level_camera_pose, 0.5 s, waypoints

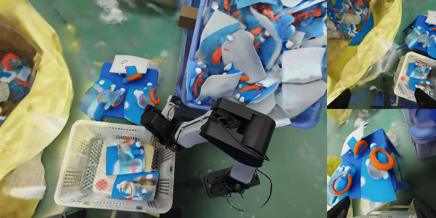R 60 757 294, -13 66 74, 86 45 -25, 94. L -431 424 118, -11 90 43, 96 -1 27, 95. Camera 1300, 11 92 38, 99 -11 0
R515689323487566574586545475094 L392606280489590543596499527095

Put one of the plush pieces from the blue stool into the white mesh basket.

R513700342488563577585546475095
